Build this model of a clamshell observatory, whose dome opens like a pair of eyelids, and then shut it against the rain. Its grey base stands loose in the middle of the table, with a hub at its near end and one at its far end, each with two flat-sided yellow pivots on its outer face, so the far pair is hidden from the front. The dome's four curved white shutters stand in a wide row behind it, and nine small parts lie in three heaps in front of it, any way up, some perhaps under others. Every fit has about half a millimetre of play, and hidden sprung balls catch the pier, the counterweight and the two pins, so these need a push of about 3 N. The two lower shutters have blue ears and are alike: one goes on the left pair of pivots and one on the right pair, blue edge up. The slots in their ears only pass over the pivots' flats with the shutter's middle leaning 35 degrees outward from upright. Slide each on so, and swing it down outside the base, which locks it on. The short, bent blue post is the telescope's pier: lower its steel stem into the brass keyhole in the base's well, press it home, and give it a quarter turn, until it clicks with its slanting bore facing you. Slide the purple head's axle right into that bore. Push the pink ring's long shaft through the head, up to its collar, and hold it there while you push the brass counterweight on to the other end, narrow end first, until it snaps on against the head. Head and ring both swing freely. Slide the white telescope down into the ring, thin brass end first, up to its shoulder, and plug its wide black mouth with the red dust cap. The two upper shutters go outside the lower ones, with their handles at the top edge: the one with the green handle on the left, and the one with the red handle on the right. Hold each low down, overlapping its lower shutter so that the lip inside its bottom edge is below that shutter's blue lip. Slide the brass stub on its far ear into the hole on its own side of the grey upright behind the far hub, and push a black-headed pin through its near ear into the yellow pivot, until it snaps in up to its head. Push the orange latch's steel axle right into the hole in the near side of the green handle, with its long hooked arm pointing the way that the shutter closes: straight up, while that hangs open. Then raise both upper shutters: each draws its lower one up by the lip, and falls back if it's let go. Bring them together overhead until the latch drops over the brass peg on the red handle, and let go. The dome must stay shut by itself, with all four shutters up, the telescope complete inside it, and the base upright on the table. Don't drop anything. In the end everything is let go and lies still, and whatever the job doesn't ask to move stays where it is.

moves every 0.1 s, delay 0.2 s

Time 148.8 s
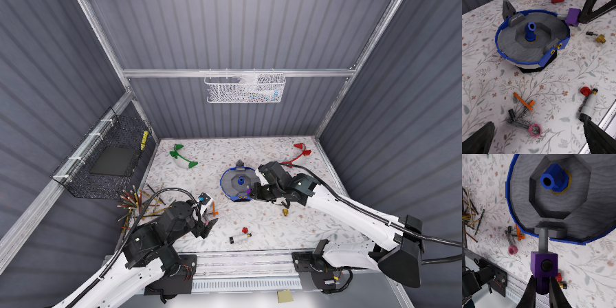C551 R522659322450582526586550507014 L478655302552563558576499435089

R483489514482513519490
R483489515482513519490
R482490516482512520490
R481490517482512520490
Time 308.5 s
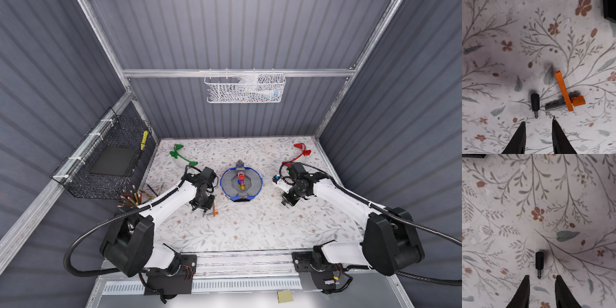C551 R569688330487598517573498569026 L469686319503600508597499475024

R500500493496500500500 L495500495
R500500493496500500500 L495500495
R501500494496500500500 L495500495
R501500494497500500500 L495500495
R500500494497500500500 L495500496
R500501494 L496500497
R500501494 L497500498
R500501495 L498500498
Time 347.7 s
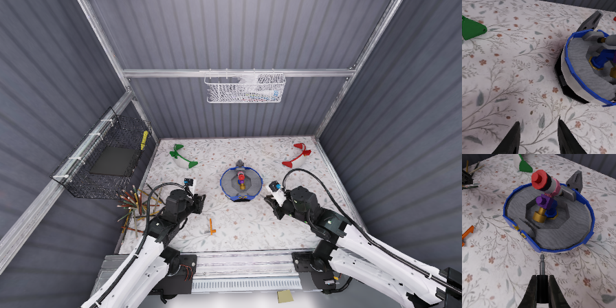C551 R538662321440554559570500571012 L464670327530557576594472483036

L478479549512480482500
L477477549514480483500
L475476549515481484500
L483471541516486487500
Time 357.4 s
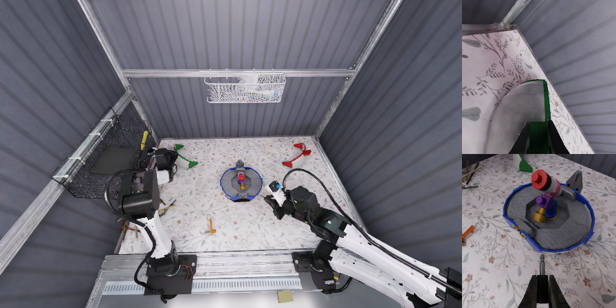C551 R538662321440554559570500571012 L409675396478537590549424543016

hold
L501491498
L501481496
L505476486500501500490
L508472475500502499490
L514472463502503498490
L517475457503504497490
L518480460504505497490
L520482461505505496490
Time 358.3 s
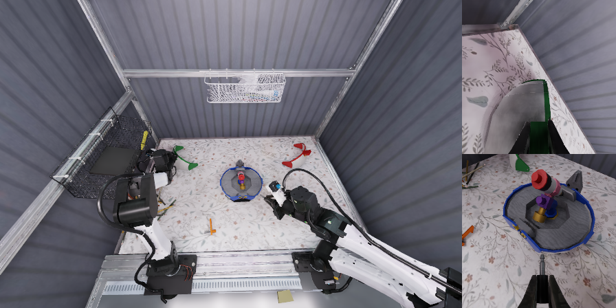C551 R538662321440554559570500571012 L411672391479539590549425544016

L522481462506506495490
L523479463507506495490
L526475465509508495490
L529475466509509495490
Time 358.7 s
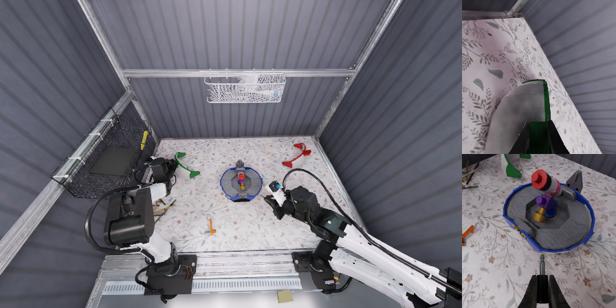C551 R538662321440554559570500571012 L417671376485541590548423543016

L531478467508509495490
L535479468508511495490
L536482469507512494490
L536485469506512494490
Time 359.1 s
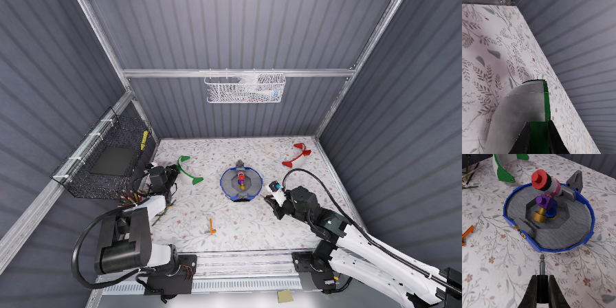C551 R538662321440554559570500571012 L424667365493537593548420536016

L539486472505513493490
L543488473503515493490
L542491475502515493490
L544494477501516493490
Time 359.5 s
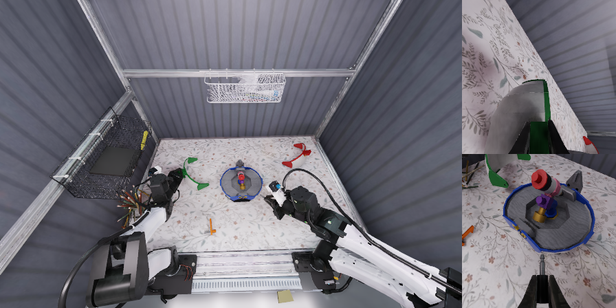C551 R538662321440554559570500571012 L435663356505531595548416525016

L545496479500517493490
L542497482500516494490
L543495486500516494490
L544494489500517494490
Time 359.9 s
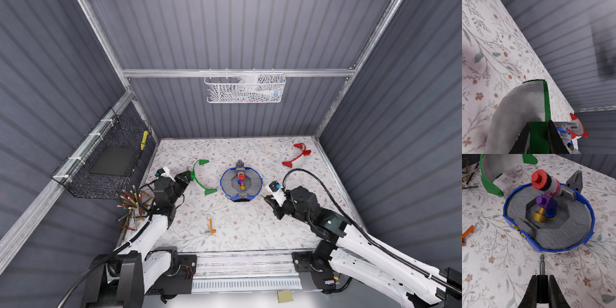C551 R538662321440554559570500571012 L448660351522528593547413515016

L539494491500515494490
L535495494501512495490
L531493497502509496490
L529490499503507496490
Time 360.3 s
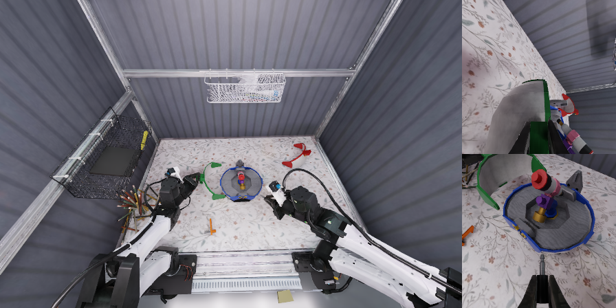C551 R538662321440554559570500571012 L460661349537529588545411510016

L521487501504504496490
L516485503505501497490
L513485504505500497490
L512485504505500497490
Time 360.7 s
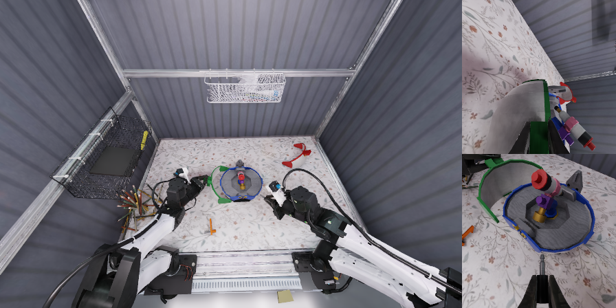C551 R538662321440554559570500571012 L469663347545530584545411508016

L510486504505500497490
L510486503505500497490
L511486503505500497490
L511486502505499497490
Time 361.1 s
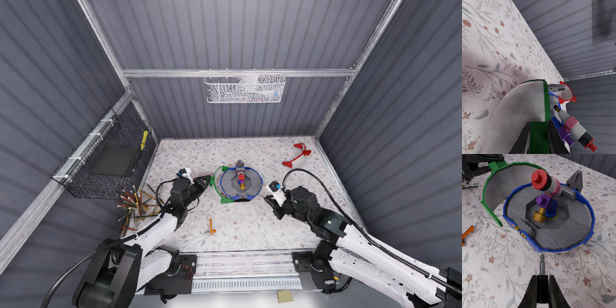C551 R538662321440554559570500571012 L472664347546530584545411508016

L508486502505499497490
L505486502504499497490
L502486503504500497490
L502487502504500497490
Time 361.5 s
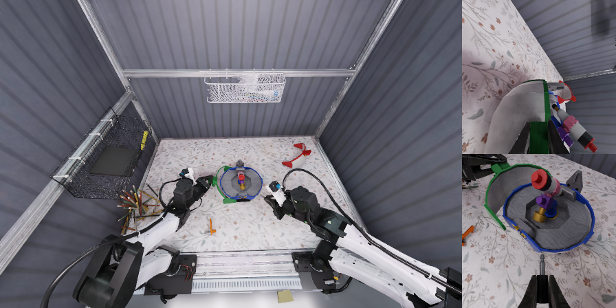C551 R538662321440554559570500571012 L475664347546529584545411507016

L503487502504500497490
L502486502504500497490
L502486502504500497490
L502486502504500497490
L502486502504500497490
L502486502504500498490
L502486502504500498490
L502486502504500498490
L502486502504500497490
L502486502504500497490
L502487502504500498490
L502487502504500498490
L502487502504500498490
L502487502504500498490
L502487502504500498490
L502487502504500498490
L502487502504500498490
L501489501503500498490
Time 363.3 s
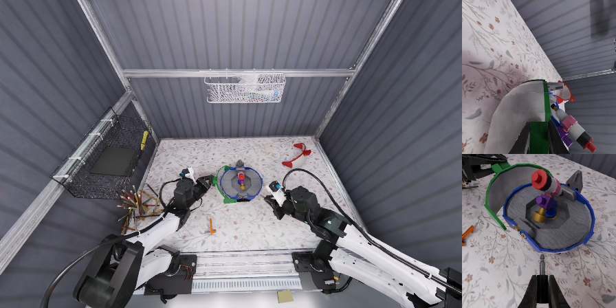C551 R538662321440554559570500571012 L475664347546529584544410507016

L500492501
L499494500
L500495500
L500495500
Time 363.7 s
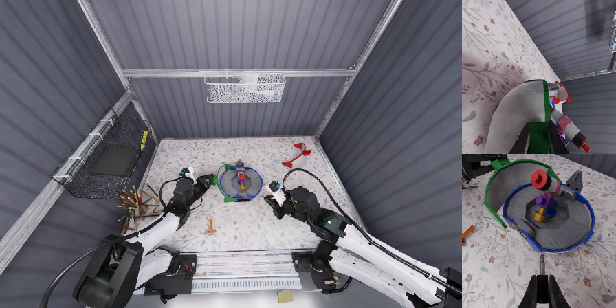C551 R538662321440554559570500571012 L475662348546527584543410505016

L501496500
L502496500502500499490
L504496501503500499490
L504497501503500499490
L504500500
L503504498
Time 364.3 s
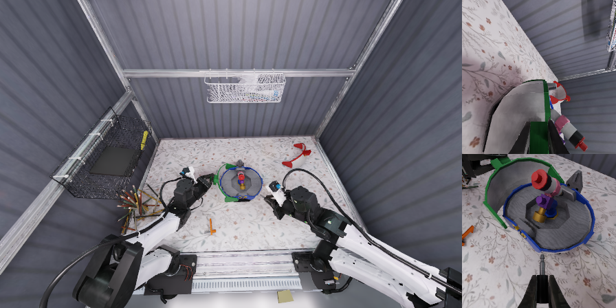C551 R538662321440554559570500571012 L477660348547524585542409503016

L502506497
L502508496
L502509497
L503511497
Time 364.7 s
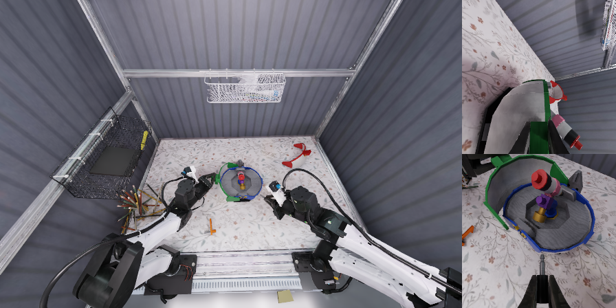C551 R538662321440554559570500571012 L479659348548522585541409500016

L502512498498498501490
L502513499498498501490
L504512500
L505511500
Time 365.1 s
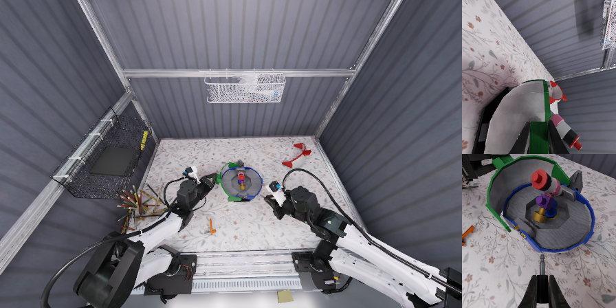C551 R538662321440554559570500571012 L480659348547522585542409500016

L503509500
L502506499
L501503500
L501503500
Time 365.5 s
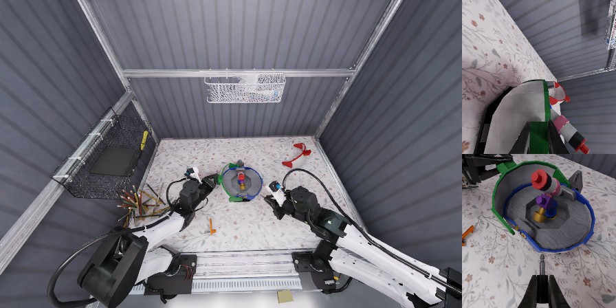C551 R538662321440554559570500571012 L481661348546523586543410502016

L500503501
L500502501
L498500503500499499490
L496498504501498499490
L497498504
L498498503
L498499502500500499490
L499501501
hold
L499500502
L499500502
L499500502
L499500502
L499500502
L499500502
hold
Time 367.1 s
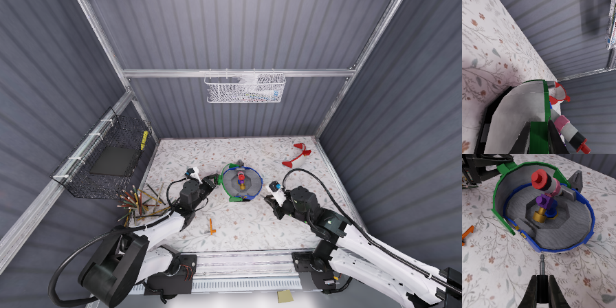C551 R538662321440554559570500571012 L481662348546523585542409502016

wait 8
L497502500499499501490
L495506500499499502490
L495505500499499502490
L495505499499499502490
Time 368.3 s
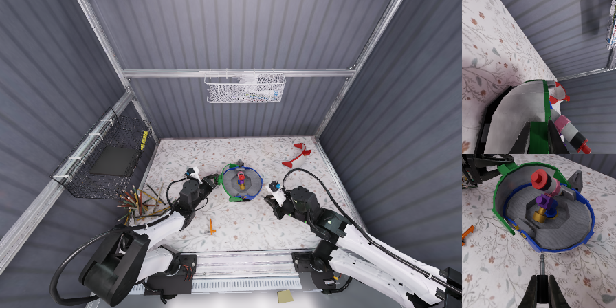C551 R538662321440554559570500571012 L481662348547523585542409502016

L495505499499498502490
L495505499499498503490
L495505499499498503490
L495505499499498502490
L495503500
L494500501500498501490
L494499502
L494497503501497501490
L495496503502497500490
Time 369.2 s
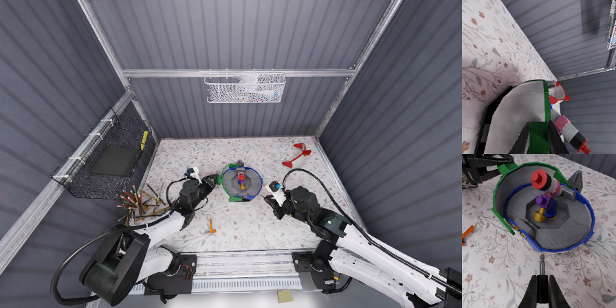C551 R538662321440554559570500571012 L481662349547523585542409502016

L495494504502496500490
L494494504502496500490
L493495505502496500490
L493495506502496500490
L493495507502496500490
L494495507502496500490
L495496508502496501490
L495496508502497501490
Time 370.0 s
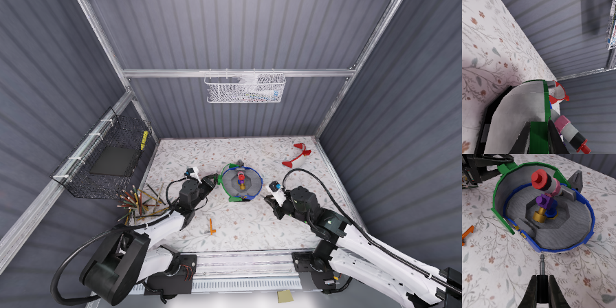C551 R538662321440554559570500571012 L481662349548523585541409502016

L495495508502497501490
L497497506501498501490
L499498504500499501490
L498498503
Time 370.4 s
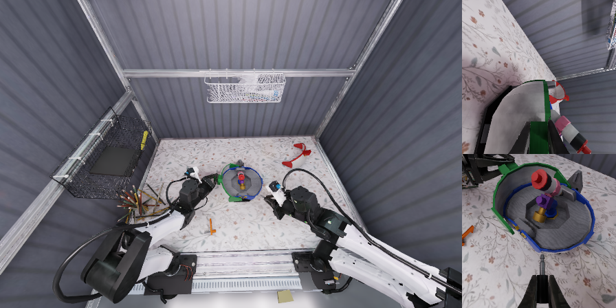C551 R538662321440554559570500571012 L481663349548523585541409502016

L498498503
L498498503
L499498503
L498498503
L498498503
L498498503
L499498503
L498498503
L500505499498500502490
L501511496496502503490
L502515494495503503490
L502514493495502504490
L501514492496501504490
L501513491496500505490
L500513490496499505490
L499513491496499505490
L499514491496499504490
L498510493497499503490
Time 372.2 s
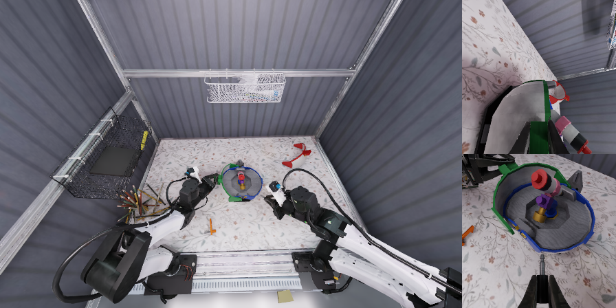C551 R538662321440554559570500571012 L481663349548524585541409502016

L498507494498499503490
L498505495499499502490
L497503495499498502490
L497501496500498501490
L497498497501497501490
L497499497
L497499497
L497499497
L497499497
L497499497
L497499497
L497499497
L497499497
L495498495
L494497492
L494497492
L495499493
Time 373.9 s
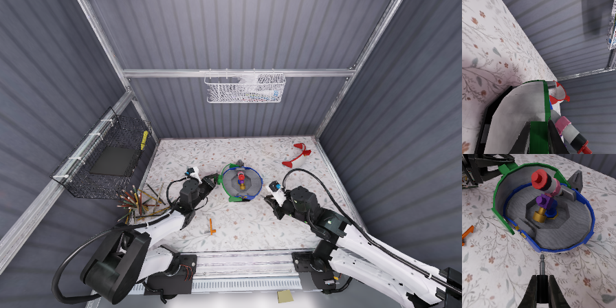C551 R538662321440554559570500571012 L481662349547524585541409502016

L496503494
L496504494
L496504494
L496504494
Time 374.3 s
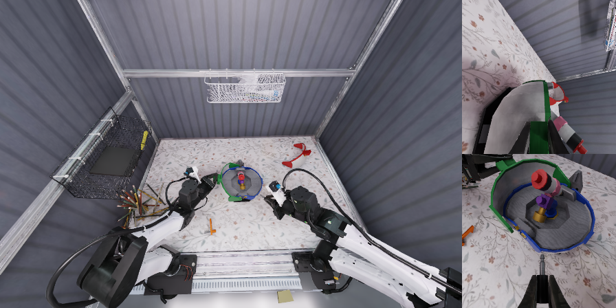C551 R538662321440554559570500571012 L481661349546523586541409502016

L497504493
L497504494
L498505496
L499507497
L499507497
L500507498
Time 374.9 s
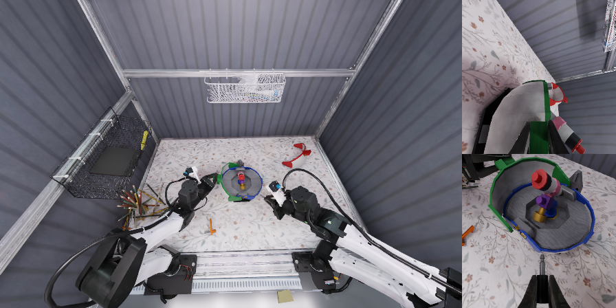C551 R538662321440554559570500571012 L480660348546522586541409501016

L500507498
L500507498
L500507499
L500507499
L501508499
L501508500
L501507500
L501507500
L500507500
L500506500
L500507500
L501507500
L500507500
L500507500
L500506500
L500506498
L500506497
L499508496
L499510496
L499512495
L499514495
L499514496
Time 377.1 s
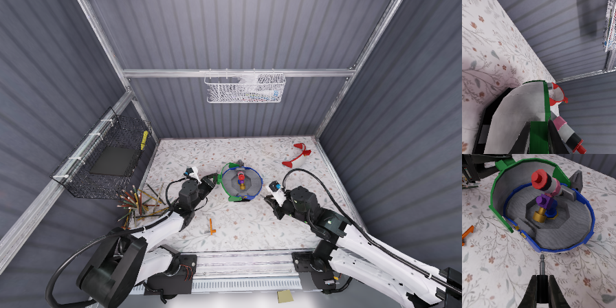C551 R538662321440554559570500571012 L480660348546522586541409501016

L499513496
L500512497
L500512497
L500511497
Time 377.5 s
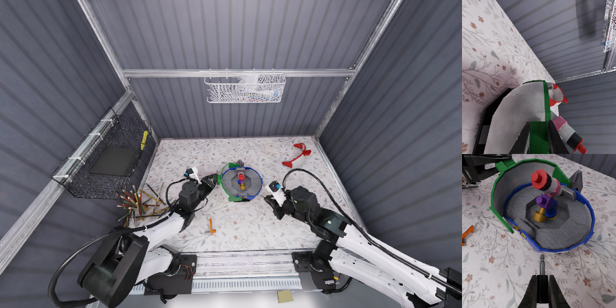C551 R538662321440554559570500571012 L480661348546521586541409500016

L500510497
L500509498
L500508498
L500508498
L501507499
L501506499
L501505499
L501505499
L501505499
L501505499
L501505499
L500504499
L500504499
L499503499
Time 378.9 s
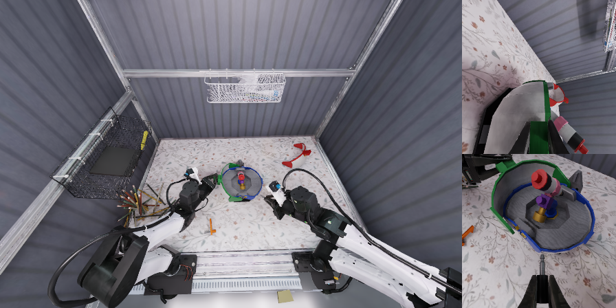C551 R538662321440554559570500571012 L481661348545522587541409501016

L499502499
L500502499
L500502499
L499502499
L499502499
L500502499
L500502499
L499502499
L499502499
L499502499
L500502499
L499502499
L500502499
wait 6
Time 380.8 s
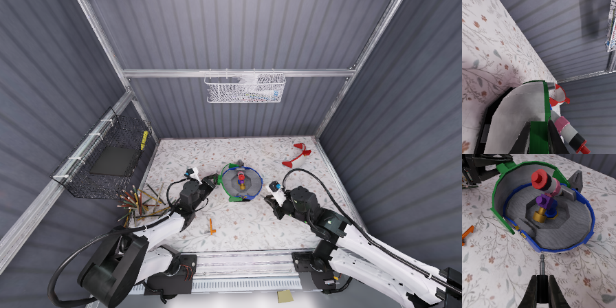C551 R538662321440554559570500571012 L481662348545523586542409503016

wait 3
L501500500
hold
L502500501
L502500502
L502500502
L502500503
L501500504
L500500505
L500500505
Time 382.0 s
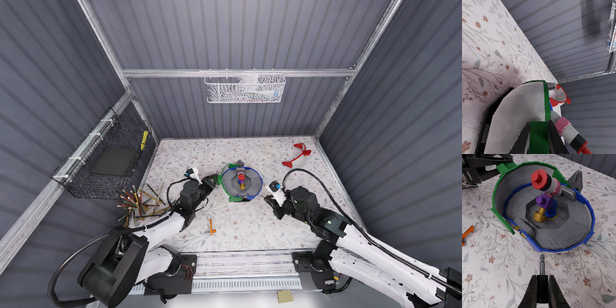C551 R538662321440554559570500571012 L481662348544524586542409503016

L499499506501500500490
L499499506
L499499506
L500500505501501500490
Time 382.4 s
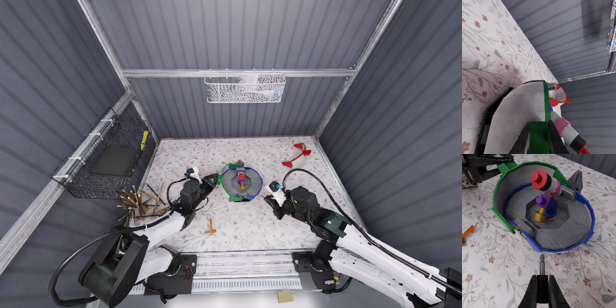C551 R538662321440554559570500571012 L481662349545524586542409503016

L501500503
L501500502
L501500502
L501500502
